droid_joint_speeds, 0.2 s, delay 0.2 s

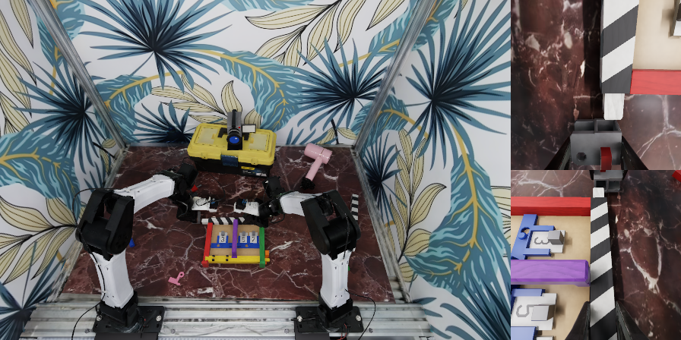R joints 24 115 63 -15 -41 -59, 331 -39 27, 0 72 -69, 100 1 2, 22. L joints -19 113 76 -49 9 68, 344 155 32, 1 -18 -98, -100 -2 -1, 42. Camera -109 -63 898, 62 -1 -79, 0 -100 2

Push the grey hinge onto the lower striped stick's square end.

[0.00, -0.02, -0.03, 0.03, 0.01, 0.00, 0.90, 0.00, 0.00, 0.01, -0.01, 0.00, -0.01, 0.66]
